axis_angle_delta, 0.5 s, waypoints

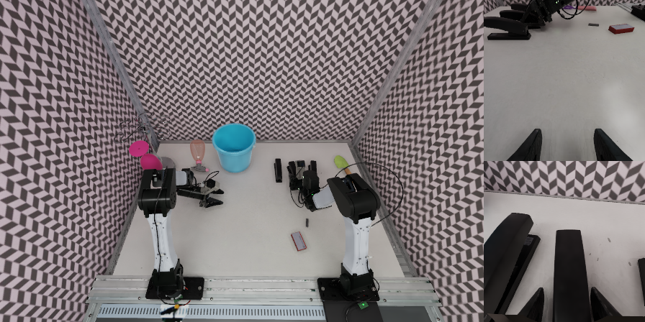R 498 -193 24, 89 17 -42, 19 -98 0, 47. L 360 168 35, -1 -93 -38, -100 1 1, 51. Camera -120 53 885, 64 2 -77, 1 -100 -2

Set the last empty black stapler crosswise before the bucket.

right position: -0.2 -0.1 -1.4; rotation: -0.21 0.98 0.00 1.4; gripper: 4.6
left gripper: 5.2
